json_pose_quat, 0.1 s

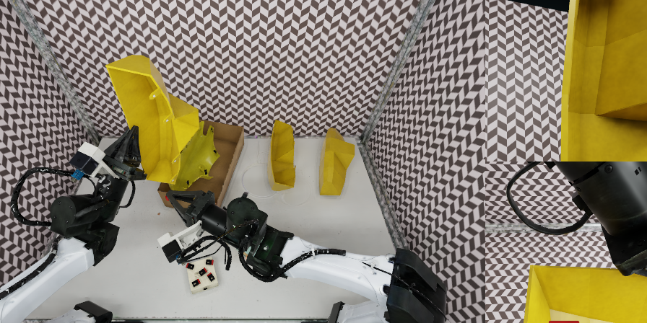R 218 96 347, 49 87 7, -4 -5 100, 13. L 299 168 470, 67 -38 64, -43 -90 -9, 3. Camera -117 -60 870, 64 1 -77, 0 -100 0
{"right": {"position": [0.218, 0.096, 0.347], "rotation": [0.188, 0.168, 0.662, 0.706], "gripper": 0.013}, "left": {"position": [0.299, 0.168, 0.470], "rotation": [0.182, 0.403, -0.133, 0.887], "gripper": 0.003}}

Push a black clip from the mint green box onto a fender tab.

{"right": {"position": [0.223, 0.103, 0.347], "rotation": [0.193, 0.171, 0.659, 0.706], "gripper": 0.000}, "left": {"rotation": [0.181, 0.403, -0.133, 0.887], "gripper": 0.000}}
